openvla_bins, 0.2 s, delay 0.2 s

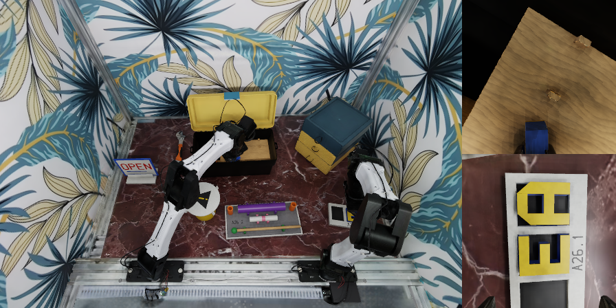R 464 192 924, 30 67 68, -17 74 -65, 72. L 3 0 1051, -7 25 97, 84 -50 19, 13. Camera 974, -2 -56 -83

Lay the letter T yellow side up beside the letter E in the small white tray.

128 128 128 128 128 128 198 128 128 128 128 128 128 17
